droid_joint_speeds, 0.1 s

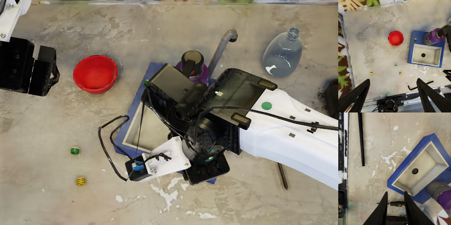R joints 51 96 82 -68 1 -58, 209 -41 136, 10 9 -99, 93 34 12, 32. L joints -18 82 99 -81 -3 -6, 296 219 289, 43 -9 -90, -20 -98 0, 94. Camera 4 0 696, 48 0 -88, 0 -100 0

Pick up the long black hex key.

[0.40, 0.02, -0.25, 0.13, 0.02, 0.54, 0.66, 0.00, 0.00, 0.00, 0.00, 0.00, 0.00, 0.00]
